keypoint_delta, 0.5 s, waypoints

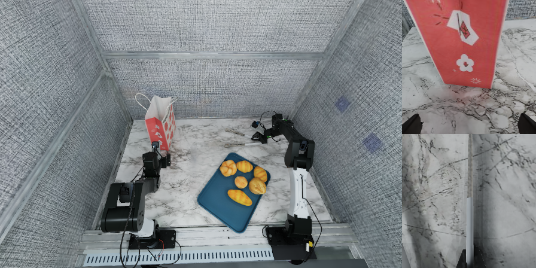R 353 865 684, -65 72 24, 38 3 93, 6. L -225 782 503, -8 43 90, 100 8 6, 95. Camera 881, 1 77 64, 100 -1 0

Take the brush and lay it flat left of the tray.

R495472493502498508498498498 L511486497460506494538518495
